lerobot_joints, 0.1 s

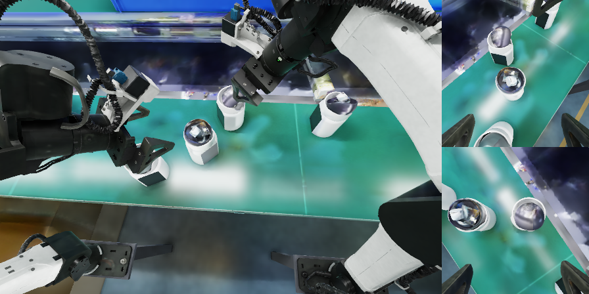R joints 27 111 120 -75 -14 -26, 378 -71 255, 25 39 -89, 83 -56 -1, 93. L joints -30 63 63 -44 14 12, 251 113 260, 48 -57 -67, -76 -65 1, 93. Camera 62 -37 601, 42 5 -91, 6 -100 -3
{"right_j1.pos": 27.2, "right_j2.pos": 111.1, "right_j3.pos": 120.0, "right_j4.pos": -74.6, "right_j5.pos": -13.5, "right_j6.pos": -25.9, "right_grip.pos": 99, "left_j1.pos": -30.1, "left_j2.pos": 63.0, "left_j3.pos": 63.4, "left_j4.pos": -44.1, "left_j5.pos": 14.4, "left_j6.pos": 12.1, "left_grip.pos": 99}

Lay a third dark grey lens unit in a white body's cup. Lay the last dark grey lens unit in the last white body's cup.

{"right_j1.pos": 26.6, "right_j2.pos": 108.2, "right_j3.pos": 119.7, "right_j4.pos": -76.4, "right_j5.pos": -14.2, "right_j6.pos": -26.9, "right_grip.pos": 100, "left_j1.pos": -29.5, "left_j2.pos": 62.1, "left_j3.pos": 65.6, "left_j4.pos": -46.5, "left_j5.pos": 16.2, "left_j6.pos": 14.1, "left_grip.pos": 100}
